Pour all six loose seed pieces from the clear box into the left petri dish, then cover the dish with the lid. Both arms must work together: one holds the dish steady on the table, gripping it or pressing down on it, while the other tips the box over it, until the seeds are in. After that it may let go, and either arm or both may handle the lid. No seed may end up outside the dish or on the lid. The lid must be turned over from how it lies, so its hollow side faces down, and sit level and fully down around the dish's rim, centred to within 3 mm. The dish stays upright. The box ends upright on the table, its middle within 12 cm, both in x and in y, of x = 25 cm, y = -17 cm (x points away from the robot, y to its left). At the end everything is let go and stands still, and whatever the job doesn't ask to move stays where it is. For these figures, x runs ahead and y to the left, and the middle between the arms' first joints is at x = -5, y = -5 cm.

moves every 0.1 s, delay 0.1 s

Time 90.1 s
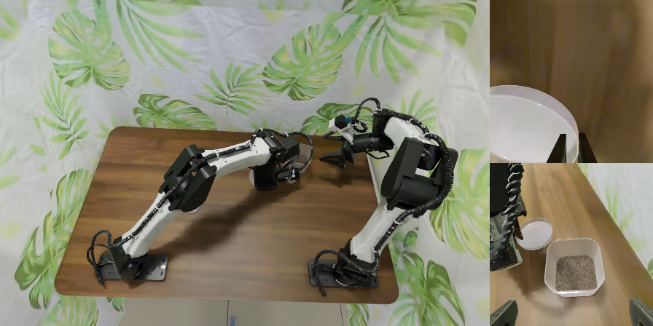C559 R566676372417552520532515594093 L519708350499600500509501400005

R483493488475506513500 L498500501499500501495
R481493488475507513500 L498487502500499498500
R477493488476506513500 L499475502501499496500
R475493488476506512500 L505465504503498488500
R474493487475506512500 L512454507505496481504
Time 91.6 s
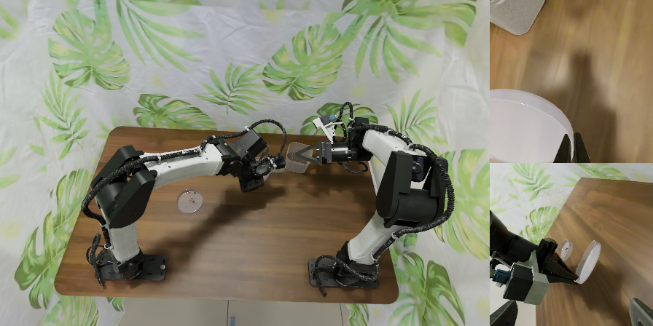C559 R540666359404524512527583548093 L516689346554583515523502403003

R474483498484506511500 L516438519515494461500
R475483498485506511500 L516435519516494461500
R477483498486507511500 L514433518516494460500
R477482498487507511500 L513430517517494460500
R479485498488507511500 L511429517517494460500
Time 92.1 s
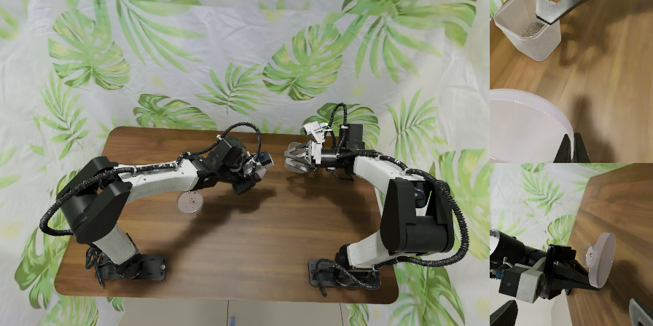C559 R531665354402516513519595525093 L515683346574563524530501405003

R481486500491507510500 L509428517517494462500
R486487503495507508500 L509431517516495467500
R489487506497508507500 L507435516516496469500
R491490508498509506500 L506439514516496470500
R491495507497509505500 L503444512515496472500
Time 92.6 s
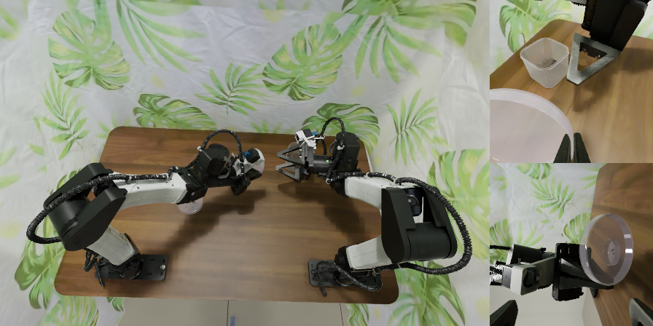C559 R526663351401507513509599509093 L515677347586540532536499407003

R492498508497509504500 L503446512514496475500
R492500509496510505500 L503450511515496474500
R492501509494510506500 L502456510515496472500
R492502508493511507500 L501464509514495472500
R495498509496510505500 L501465510512496477500
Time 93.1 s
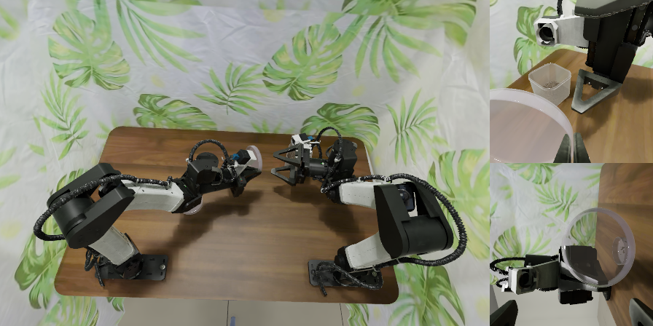C559 R522665349401504515503600496093 L514675347591520537538496408003

R498495509501509504500 L502458511512496481500
R500493510503508503500 L502452512512496484500
R500496509504508502500 L502459511511496487500
R500498509503507501500 L500465511509496489500
R500499509503507501500 L500467511508496490500
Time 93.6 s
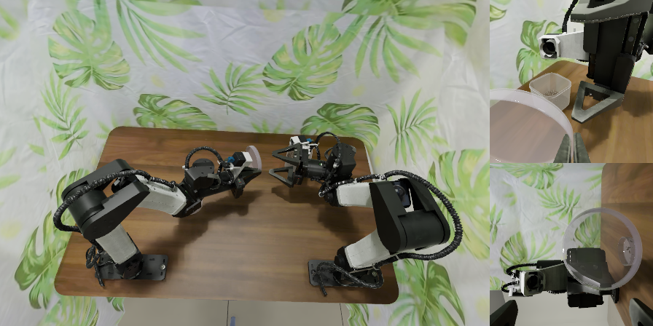C559 R522664350402502518501600495093 L515671347592511538538497408003

R500499508503506501500 L501471509507497491500
R500499506503505501500 L501475507506497493500
R500498504503503501500 L501479506505498494500
R500497502503502501500 L501484505504499496500
R500498501 L501490503503499498500
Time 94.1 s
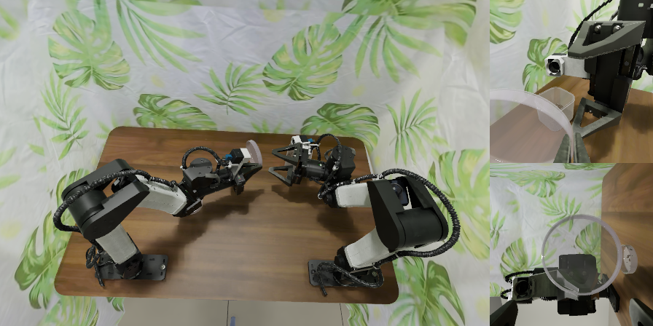C559 R522664352403501523500600497093 L515666349592503540540499408003

L500495502
hold
hold
hold
R489502501499501500500
R481503503500503500500
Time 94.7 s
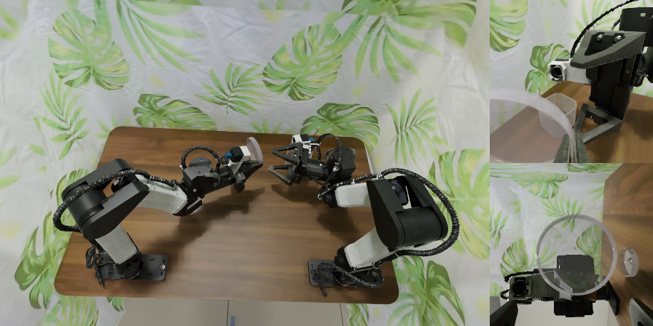C559 R521663352403500523500600498093 L515664350591502541541499409003

R478502504501504500500
R482500508501504500500
R487498511501503500500 L500503500
R489497511 L500503499
R489494511 L500503500
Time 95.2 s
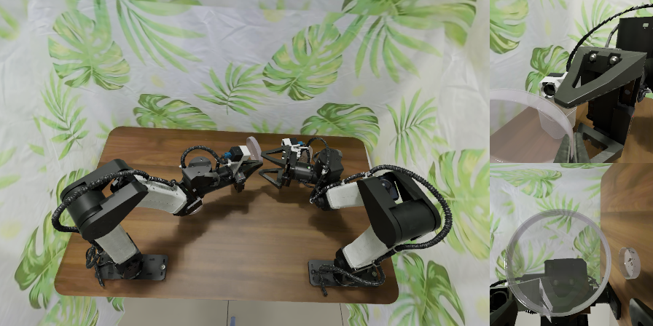C559 R514667352403502524501600495093 L515664350591501542542499409003

R492493510 L501502498
R493493511502500500500 L501502497
R493493512 L502501497
R492493513502499500500 L501501498
R492494512 L501501498
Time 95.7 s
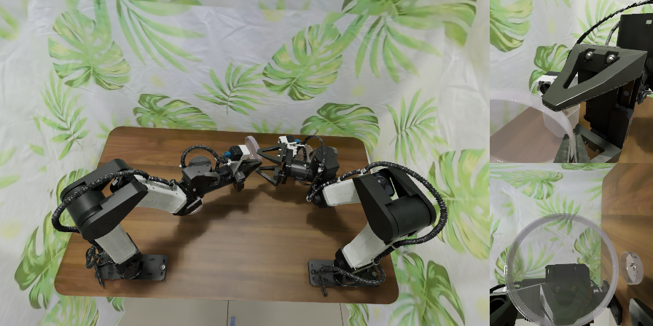C559 R511666354403501524500600497093 L515664351590502543543500410003

R494496510 L501501498
R496497508 L501501497
R497498507 L501500497
R498498506 L501500497
R498498507 L501500497
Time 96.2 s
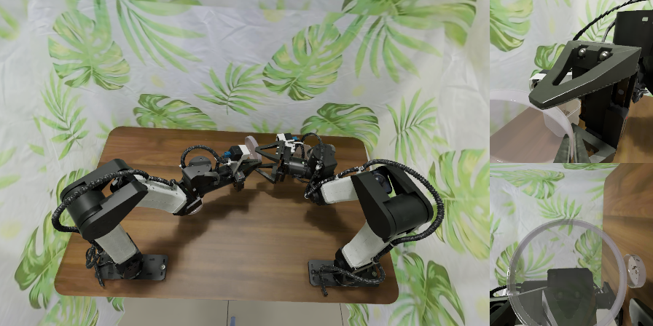C559 R510665355403501523500600497093 L515664351591502542542500409003

R498498505
R499499503
hold
hold
hold
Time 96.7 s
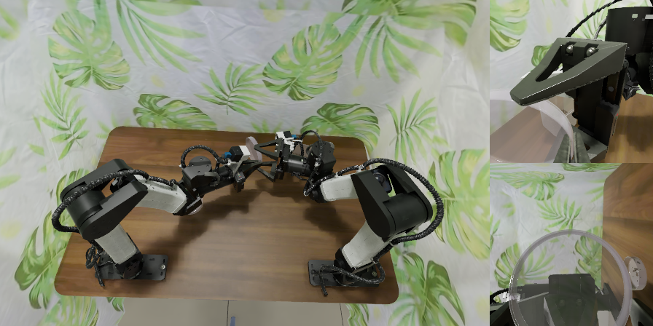C559 R509665356403501523501600497093 L515664350591502541541500409003

R500500500501500500495
R500500500500500500495
R500500500500500500494
R500500500500499500494
R500500500500499500495
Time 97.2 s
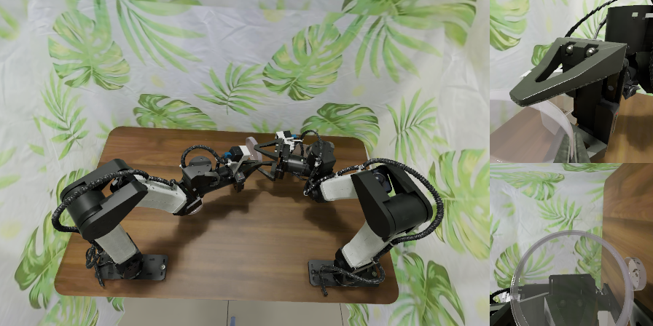C559 R509665356403501523501600497090 L515665350591503541541499409003

R500500500500500500495
R500500500500500500507
hold
hold
R501501500
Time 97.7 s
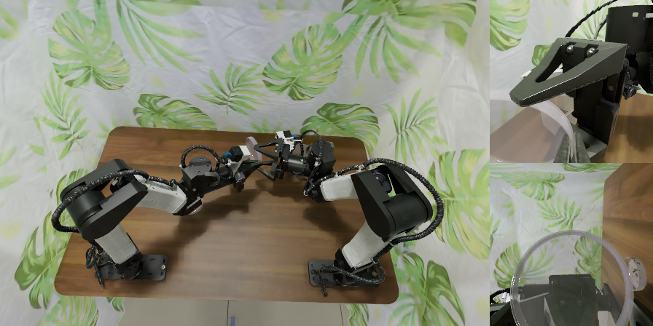C559 R509665356403501523501600498090 L515665350591503542542500409003

R500501499 L500500500500500499518
R500501499 L500499500500500499518
R500500499 L500500500500500499512
L499503502
R501498499 L499504502
R501498499 L499505502
